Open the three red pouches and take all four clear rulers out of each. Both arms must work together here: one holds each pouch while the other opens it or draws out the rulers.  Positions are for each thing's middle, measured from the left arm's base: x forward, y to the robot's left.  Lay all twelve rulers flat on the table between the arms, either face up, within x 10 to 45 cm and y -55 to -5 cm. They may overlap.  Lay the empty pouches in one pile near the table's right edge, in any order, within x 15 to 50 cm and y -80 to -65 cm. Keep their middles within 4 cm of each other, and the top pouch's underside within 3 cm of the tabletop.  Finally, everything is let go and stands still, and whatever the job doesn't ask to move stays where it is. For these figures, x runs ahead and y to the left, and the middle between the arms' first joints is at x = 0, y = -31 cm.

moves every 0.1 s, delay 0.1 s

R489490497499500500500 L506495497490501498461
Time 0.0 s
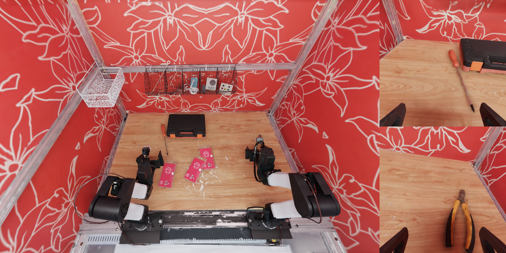C551 R594701376515538591598482492094 L441699366493525596600496509094

R479480494498501501500 L512490494481501496461
R456476488492504504500 L517484491467502494479
R442477485486509507500 L519496485453502493500
R434493478474515511500 L518522475436502493500
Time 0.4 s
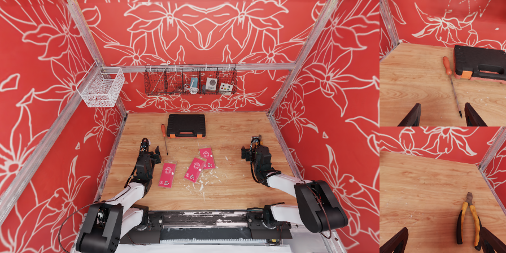C551 R582694374510540591599484497094 L444687368497531595599491506056

R438510469464522511500 L519530466427503492500
R444523462456526511500 L523523460425504490500
R447530456452528510500 L524516455425504489500
R450532451451528509500 L524514450430503490500
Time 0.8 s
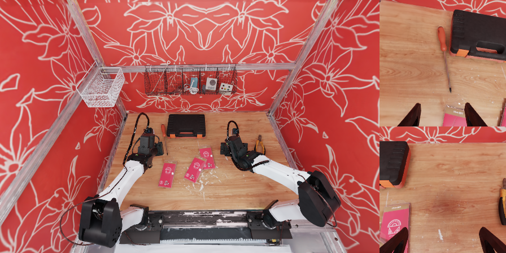C551 R552690371507566575600499492094 L450687369503574568599488508056

R448529448451527510500 L522513446437502491500
R443528446453525511500 L519510445448501493500
R440526445454523511500 L516504449458501495500
R440525446458520509500 L511500460472500496500
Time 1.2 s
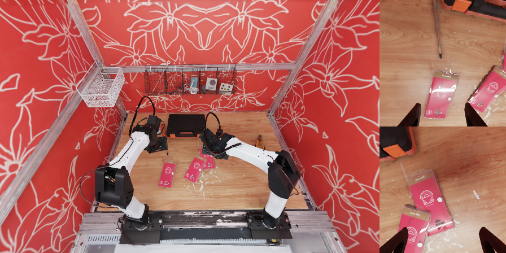C551 R528697363506592539596505472094 L457689363512597520598485513056

R440525447462518507500 L506498471482500498500
R449524451471513503500 L502498479489499499500
R457523456479510500500 L501497487493499500500
R473521463487507498500 L501497492495499500500
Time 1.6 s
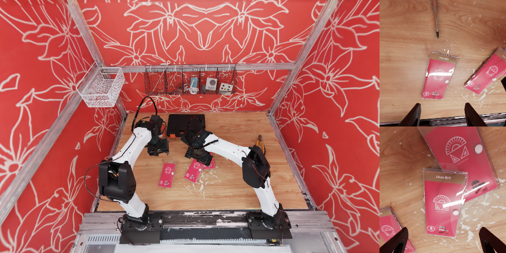C551 R505705353498600508591505459094 L459689357515599505598484514056

R483519472492505497500 L501497493496499500500
R495513483495504496500 L501498495497499500500
R500509491496504496500 L501500496
R503507495497503496500 L500500498
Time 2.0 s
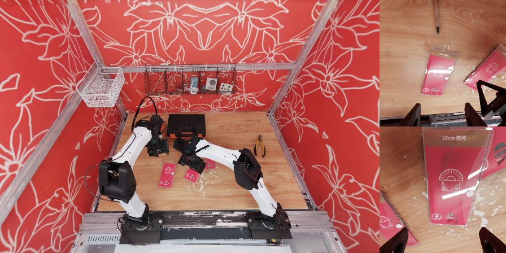C551 R498709345498600501590502456094 L460688355515599502598485516056

R503504496498502497500
R504503497498501497500
R504503497498501497500
R504502497498501497500
